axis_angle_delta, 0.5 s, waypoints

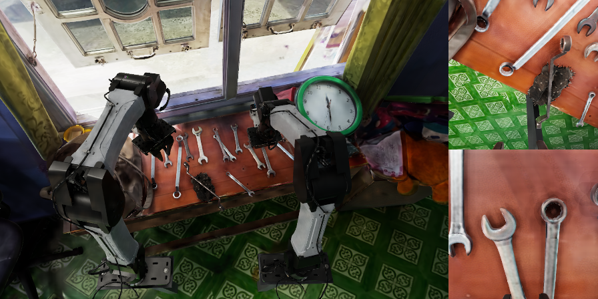R 394 -156 64, 19 5 -98, 21 -98 -1, 20. L 285 146 187, -12 -13 -98, 71 -70 0, 23. Camera -99 -10 848, 52 -2 -86, -3 -100 1

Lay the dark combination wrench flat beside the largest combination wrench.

right position: 1.5 12.6 3.6; rotation: -0.04 0.10 0.99 5.5; gripper: 1.9
left position: 0.0 0.0 0.0; rotation: -0.23 -0.97 -0.03 0.1; gripper: 2.4
